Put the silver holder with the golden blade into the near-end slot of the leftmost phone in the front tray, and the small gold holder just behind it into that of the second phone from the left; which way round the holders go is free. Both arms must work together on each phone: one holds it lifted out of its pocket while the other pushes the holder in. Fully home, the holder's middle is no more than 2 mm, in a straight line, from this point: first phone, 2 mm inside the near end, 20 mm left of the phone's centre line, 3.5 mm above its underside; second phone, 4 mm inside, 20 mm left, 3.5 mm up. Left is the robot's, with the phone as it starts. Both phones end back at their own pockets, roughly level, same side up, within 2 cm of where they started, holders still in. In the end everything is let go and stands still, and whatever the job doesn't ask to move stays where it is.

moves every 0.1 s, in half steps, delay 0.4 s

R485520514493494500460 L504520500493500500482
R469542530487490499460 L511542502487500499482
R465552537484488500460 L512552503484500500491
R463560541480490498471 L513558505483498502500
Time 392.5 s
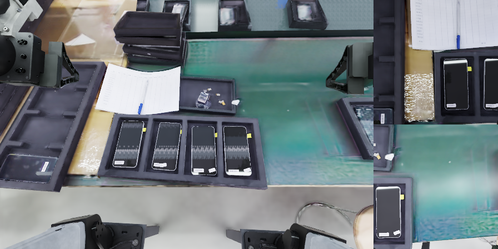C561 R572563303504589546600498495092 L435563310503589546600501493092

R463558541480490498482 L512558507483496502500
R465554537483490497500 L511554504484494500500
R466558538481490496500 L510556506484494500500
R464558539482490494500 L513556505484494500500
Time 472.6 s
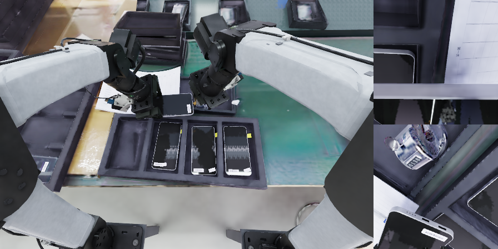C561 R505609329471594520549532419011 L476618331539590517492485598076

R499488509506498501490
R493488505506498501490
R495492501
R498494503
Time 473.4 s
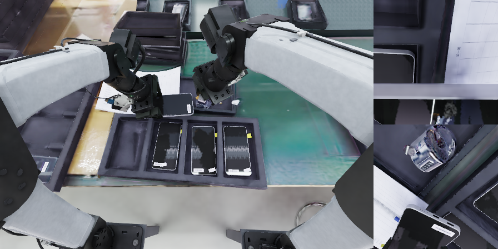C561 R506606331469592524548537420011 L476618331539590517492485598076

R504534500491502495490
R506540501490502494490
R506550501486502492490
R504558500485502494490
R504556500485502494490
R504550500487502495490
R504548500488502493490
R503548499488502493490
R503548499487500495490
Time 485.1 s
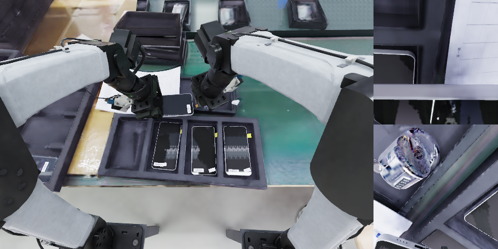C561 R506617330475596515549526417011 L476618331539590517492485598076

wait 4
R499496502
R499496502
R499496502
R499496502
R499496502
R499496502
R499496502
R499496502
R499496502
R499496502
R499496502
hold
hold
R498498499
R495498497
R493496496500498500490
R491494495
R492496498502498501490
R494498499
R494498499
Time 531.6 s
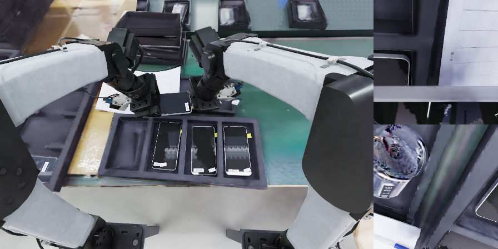C561 R503620331473595515520521404011 L474618333538591520489483598076

R484496484493500508490
R483496481493498508490
R484496479492498507490
R482496480491496508490
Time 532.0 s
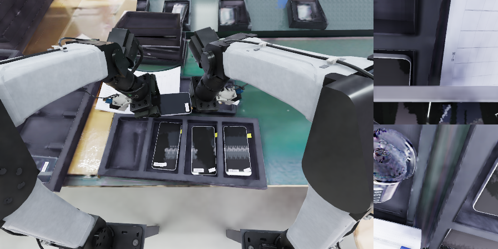C561 R502620330472595514515519403011 L474618332538591519490484598076

R477494480491496511490
R474494481493496512490
R471492478492494514490 L500500504
R470492476491494516490 L500500504
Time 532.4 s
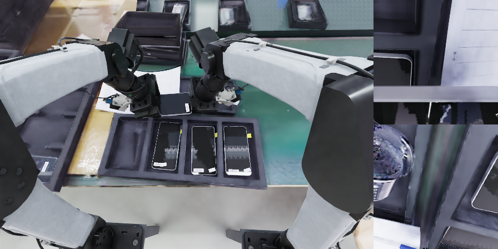C561 R502620329471595513514518403011 L474618332538591518490484598076

R467492474490494517490
R500500500500500500490
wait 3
R493498496498498503490
R490498497
R487496495498498508490
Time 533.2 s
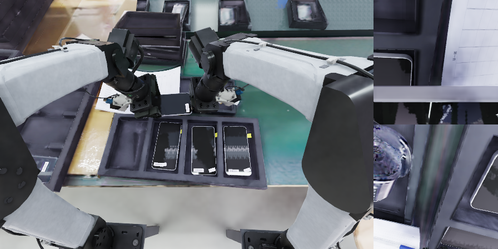C561 R502620330472595513514518403011 L475618332538591518490484598076

R482496494498496508490
R481494493497496510490
R477494491497496512490
R473494491496496514490
R471492490495494516490
R469492486494494518490
R468490484494492518490
R464488482493492519490
R463486481492492521490
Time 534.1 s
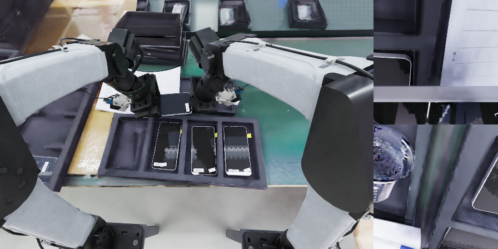C561 R502620330472595513514518403011 L474618332538591519489484598076

R459486479492492521490
R457486478491490523490
R454484476491490523490
R500500500500500500490
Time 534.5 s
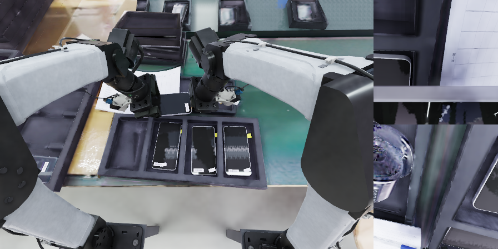C561 R502620330471595513514518403011 L474618332538591519489484598076

hold
hold
hold
R495498497499498502490
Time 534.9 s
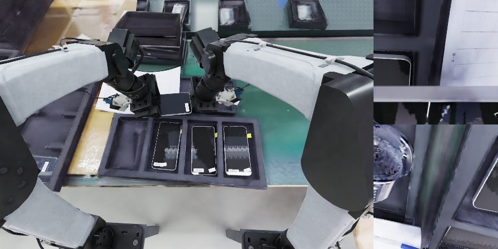C561 R502620330470595513514517402011 L474618332537591519489484598076

R491496495500498504490
R489494496499498506490
R485494494498498508490
R483492493497496510490
R480492491496496511490
R476490489496494511490
R473490487495494513490
R471490486495494516490
R468488484494494518490
R466488483493492519490
R464488479491492520490
R460486477490492522490
R458486476491490523490
R455484474491490523490
R453484473490490525490
R500500500500500500490
hold
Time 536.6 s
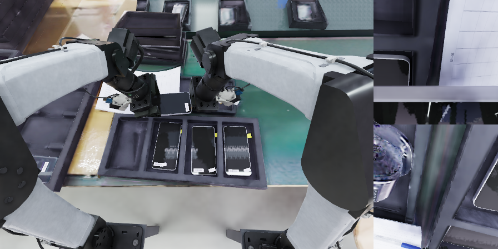C561 R502620330469594512513517402011 L474618333537591519490484598076

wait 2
R498500499500500500518
R498500499500500500518
R498500499500500500514
L501502494
L501502494
L501502494
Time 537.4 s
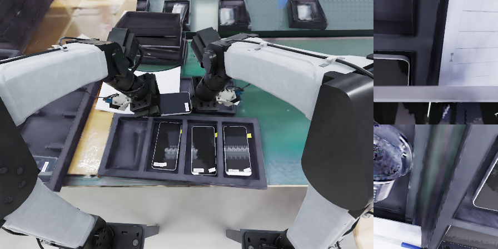C561 R502620330469594512513517402027 L474618333537591520489483598076

R512502507505502491500 L501502494
R526506515507504483500 L501502494
R526506515508504482500 L501502494
R531506518510506478500 L498504496
R536504518510508478500 L492506498
R539504520511508476500 L489506498500498507490
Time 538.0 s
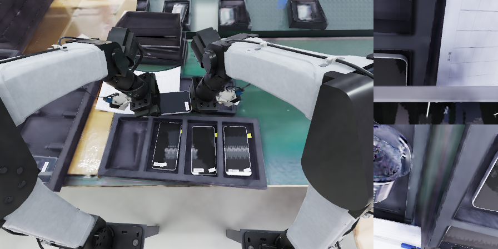C561 R502620330470595513513517402028 L475617333538590520489483598076

R537504519510508478500 L488506500500498507490
R533508515506506482500 L488506500500498507490
R526514511502504485500 L488506500500498507490
R523516509500504488500 L489506498501498505490
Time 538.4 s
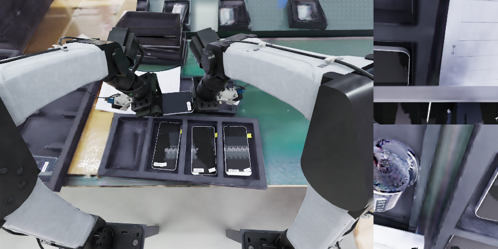C561 R505621332477596517513520403028 L476617333541589519489484598076

R521516508500504488500 L494504499
R519512507501504491500 L495504497
R519508507501504491472
R519506507502504492472
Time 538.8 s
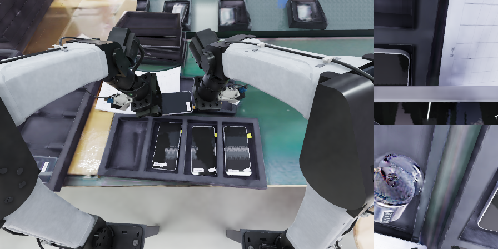C561 R507623332481597517513520403028 L475617333539590519489484598076

R519504507502504492492 L501496503
R519504507502504492500 L501494503
R519504507502504492500 L501494503
R519504507502504492500 L499494502
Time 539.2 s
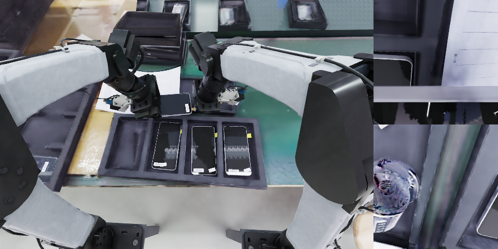C561 R507624332482597516513519403000 L474619332537591519489484598076

R518504506502504492500 L499494502
R514502504501502494500 L502496501
R509502501
R505502499
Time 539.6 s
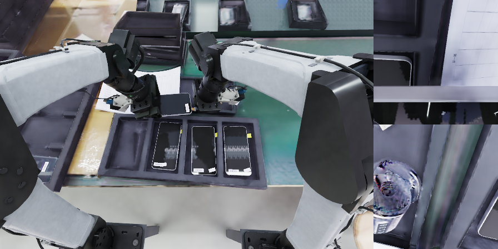C561 R507624333483597517513519403000 L474618332537591519489484598076

hold
hold
hold
hold
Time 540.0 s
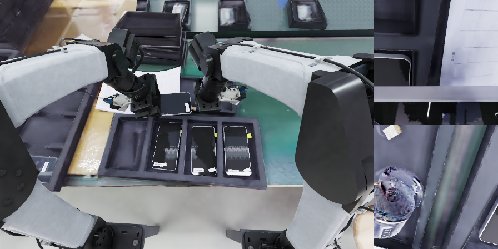C561 R508624333486597518513520403000 L474618332537591520489483598076

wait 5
R493500496498500503500
R488500493496498507500
R485498494496498507500
R483498493497498510500
R481498493496496511500
R480498491496496511500
R478498490495496513500
R476498489493496512500
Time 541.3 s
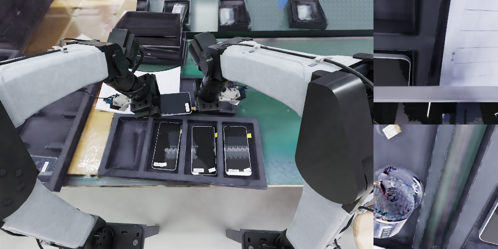C561 R508624333485597518513520403000 L474618332538591520489483598076

R476498489493496512500
R476496489495496513500
R475496490495496513500
R473496487495496513500
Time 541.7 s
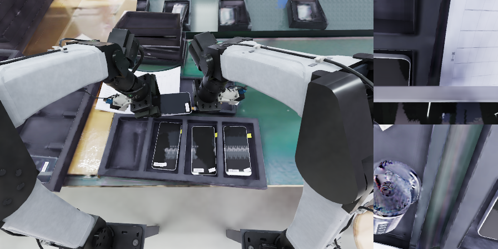C561 R507624332482597516513519403000 L474618332538591520489483598076

R470494485494494515500
R466494483493494517500
R463494481492492518500
R459492479491492520500
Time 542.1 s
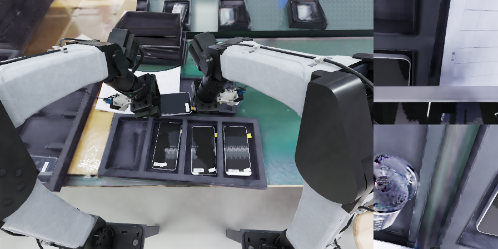C561 R506624332480597515513518403000 L474618332537591520489483598076

R456492477490492522500
R454492476489492524500
R452490475489490524500
R500500500500500500500
R500500500500500500500
hold
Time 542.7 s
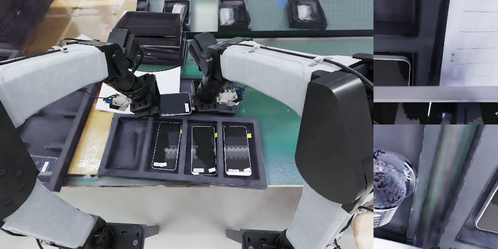C561 R504624331477596514513517402000 L474618332537591520490483598076

R497500498
R497498498
R509502505502502497500
R522502510504504489500
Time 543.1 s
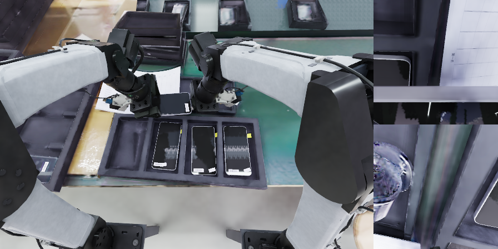C561 R504623331475596513514517402000 L474618332537591520489483598076

R530500515507506483500
R535496520511506481500
R524470518514496487500 L496502500
R512446511516484493500 L495502501
R500430512519472499500 L493502500
R491412520527462506500 L495502501
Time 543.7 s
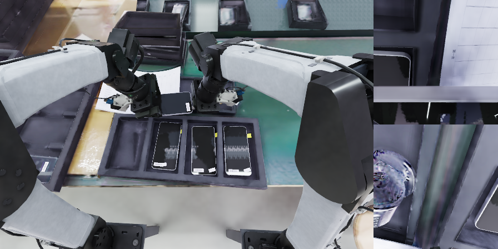C561 R506624332480597515513518403000 L475618332539590519489484598076

R483402525531454511500 L495502501
R479402520531450514500 L495502501
R477408516529448517500 L495502501
R477412512527446518500 L496500500
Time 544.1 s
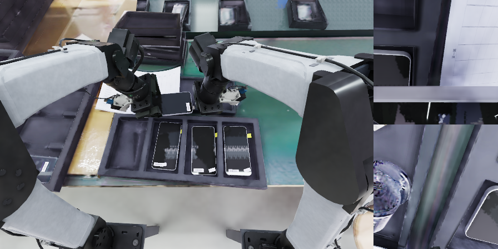C561 R508622330484598514524518404000 L475618332539590519489484598076

R480424514523460516500 L497500501
R485434514520474514500
R488444514516486512500
R491446516516492509500
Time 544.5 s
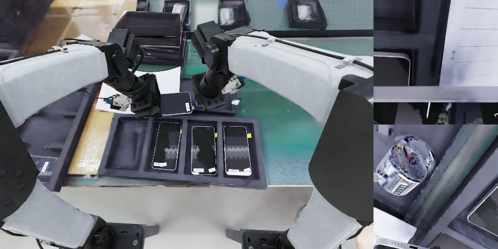C561 R506615331476595518544527414000 L475618332538590520489483598076

R493448517516496509500
R493448517514498508500
R494454515512498507500
R497470510509500505500
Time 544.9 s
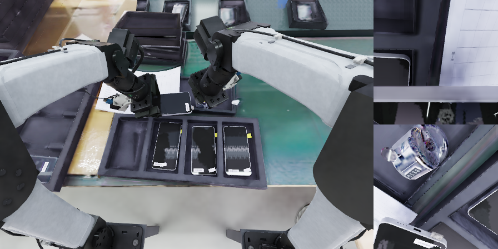C561 R505613330472595517552530420000 L474618332538591520489483598076

R499492502
hold
R500506500
R500506500
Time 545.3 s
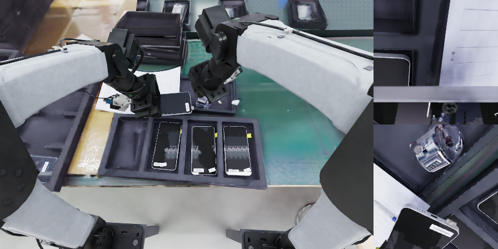C561 R504606333469592523552537423000 L474618332538591520489483598076

R500506500
R501506498
R501506498
R502506497
R502506497
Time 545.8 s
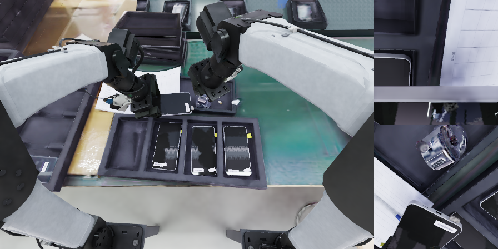C561 R504606333468592523552537423000 L474618332538591519489483598076

R502506497
R502506497
R502506497
R502506497
R502506497
R501504498
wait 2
R504506505497484498524 L494502494497516501490
R508508509494468494524 L487504490496530502490
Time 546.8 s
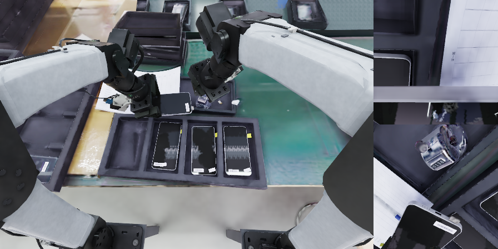C561 R504606333469592523552537423000 L474618332538591519489483598076

R509508517495456493515 L485508489497544501490
R502506529501446494500 L482516492497550501490
R500506528501442494500 L481522489497554501490
R500504528503440495500 L482520487497556501490
R502506529503438495500 L481518489497556501490
R502508529504438493500 L480518491500556500490
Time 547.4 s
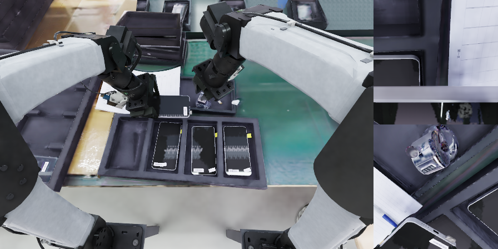C561 R507608332470595513563530429024 L472617330538592510506487599076

R501508531506438494500 L481522489500556500490
R502510529506438494500 L479522488497554501490
R506512529507440492500 L478524487498554503490
R508514530507440492500 L473524487498554503490
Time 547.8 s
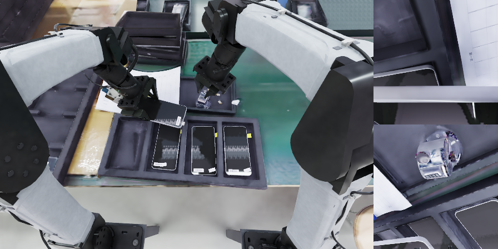C561 R509609335472596503581525447024 L469617327538593498533489594076

R511514529508440491500 L470524485499556506490
R515516530509440489500 L469526486499556506490
R517516531510440490500 L469526486499556506490
R518518529513440489500 L468528484498554508490
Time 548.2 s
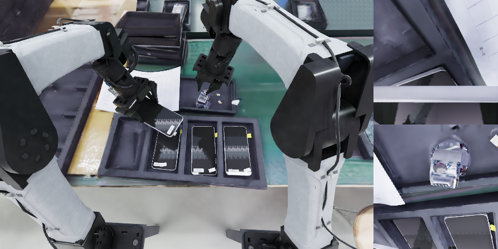C561 R509609337475597495593523472024 L467618325535593487557490582076

R518520529515440490500 L466528483498554508490
R520518525516440488500 L466526483497554510490
R520518525516440488500 L466526483497556510490
R520518525514440487500 L466526483497556510490
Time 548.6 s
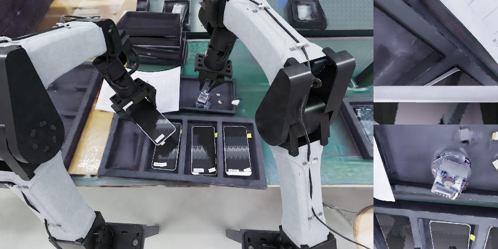C561 R511610340480598493598520498024 L464619322529593479577491563076

R520520525514440487500 L467526481497556510490
R519522527514440487500 L466526478497556510490
R519522523512440486500 L464528474494556510490
R518524524511440485500 L463530467494554510490
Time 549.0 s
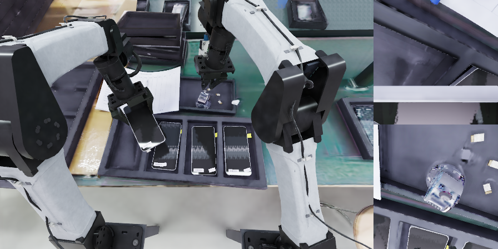C561 R513611343486599496595515526024 L460620320519595474591493541076

R521526524509440484500 L460536458492552509490
R520526525509440484500 L457538454494548510490
R519522527510440487500 L466524467495534509490
R518520529510440487500 L475510476498522508490
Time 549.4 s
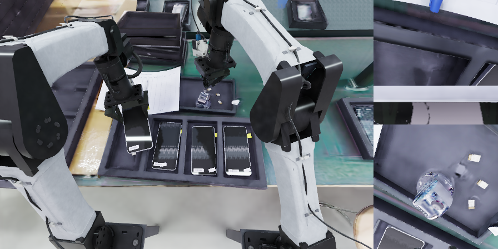C561 R516612345491600500585508552024 L456621319510596473598494517076

R519522527507440488500 L484504484499512506490
R517526526506440490500 L487504483497508505490
R516528528505440491500 L488504484497504505490
R517530526502438492500 L490504485
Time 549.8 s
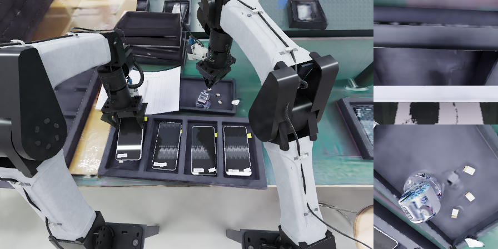C561 R518614348496600503568501573024 L452625315503595469600497499076

R517542522500440493500 L493504489
R515546522501446494500 L495502493
R512540516500454496500 L498502496
R511542504496462495500
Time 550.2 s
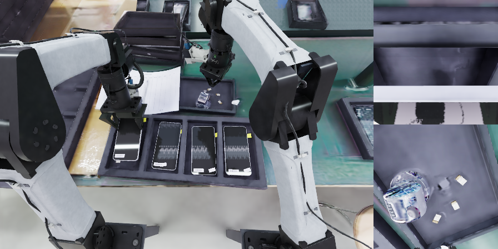C561 R520616351498600505546496589024 L451625314501595469600498496076

R510538503496468495500
R511536502496472495500
R510536503496474495500
R510536503496476495500
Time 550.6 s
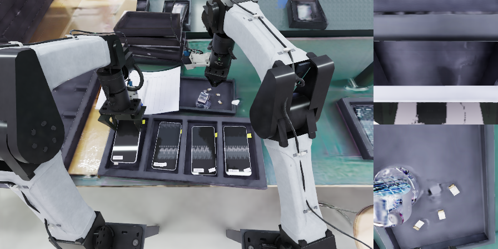C561 R522620355497600508526493596024 L451626313499595468600499495076

R508534502495478497500
R508534498495484497500
R506532497493488496500
R503528495493492496500
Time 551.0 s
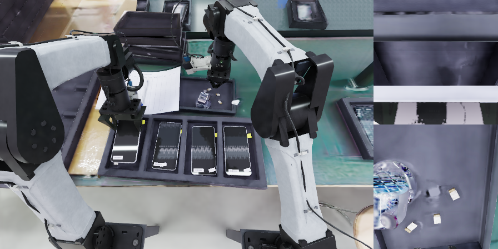C561 R522622356497600508514492599024 L451626313499595468600499495076

R502522497495494497500
R501522498495496497500
R502518497495496497500
R502512501
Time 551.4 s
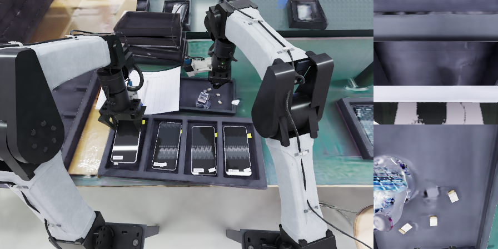C561 R523624356497600508509492599024 L451626313499595468600499495076

hold
R499490506
R500490504
R499494502
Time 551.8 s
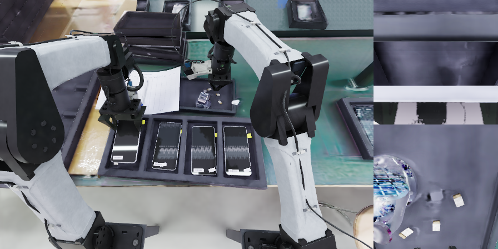C561 R523627355498600505507496600024 L451626313499595468600499495076

R499496502
R499496502
hold
hold
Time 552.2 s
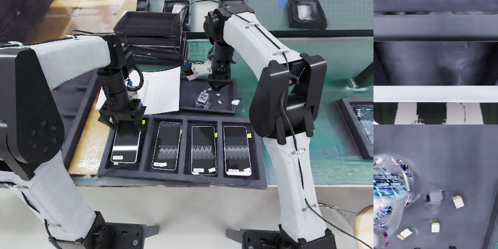C561 R523627356498600505507495600024 L451626313499595468600499495076

L500506500
L498512499496500500490
L499516497494500499490
L499516497493502500490
L499522497493502500490
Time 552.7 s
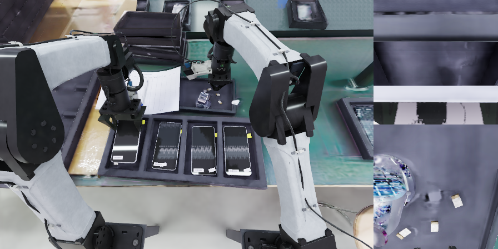C561 R523627356498600506507494600024 L451626313499595469600499495076

L499528497490500501490
L499532497488500500490
L500536496487500502490
L499538497487500502490
L499534497488500500490
L500532493486500501490
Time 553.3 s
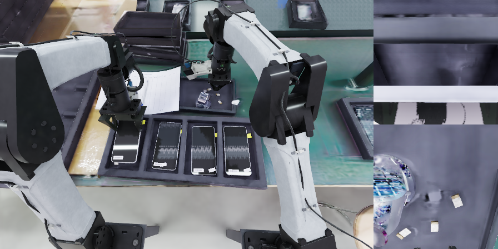C561 R523627356498600506507494600024 L451627313499595468600499495076

L499532490486502501490
L498528492487502502490
L499528490486500501490
L500528488486500501490
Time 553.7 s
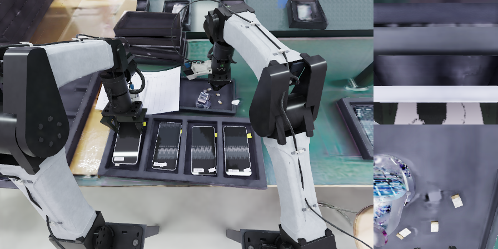C561 R523627356498600506507494600024 L451629313499594466600499495076

L499532490491500499490
L500532493498502499490
L500534493502502501490
L500528493502500501490
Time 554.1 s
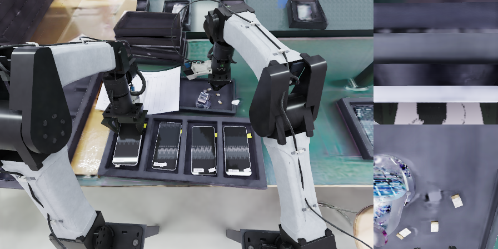C561 R523627356498600506507494600024 L451631313499593463600499495076

L498520496
L499518495500500500490
L499518495
L499516495
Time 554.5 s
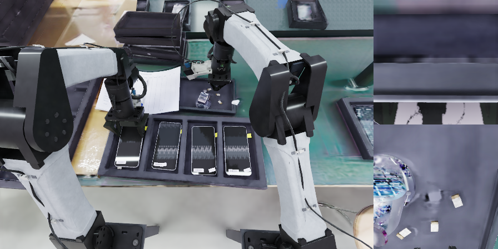C561 R523627356498600506507494600024 L450635312499594465600499495076

L499516495
L500514496
L501514494
L501514494
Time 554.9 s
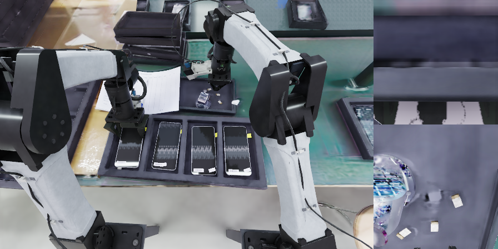C561 R523627356498600506507494600024 L450636312499594466600499495076

L499512495
L499512495
L499510495
L500504496497500501514
L501498498500500500510
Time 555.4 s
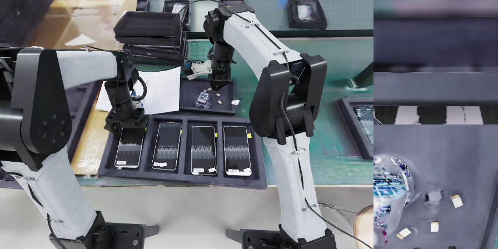C561 R523627356498600506507494600024 L450636312499594467600499495076

L502490501501500498507
L507482500
L506470501506500497500
L507460504509500496500
